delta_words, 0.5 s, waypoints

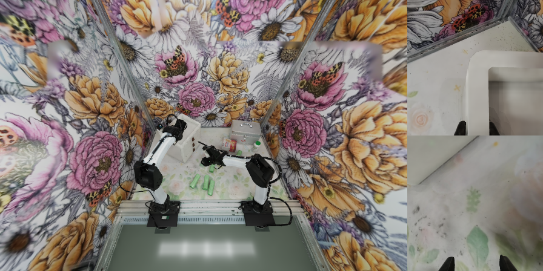R 9 842 438, -52 80 29, 81 35 48, 42. L -257 639 514, -59 68 43, 50 -11 86, 17. Camera 901, 1 76 65, 100 -1 0

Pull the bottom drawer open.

R left 45 down 12 away 94 tipaway 37 ccw 21 tipleft 11 open 1 L right 0 tipaway 0 close 14
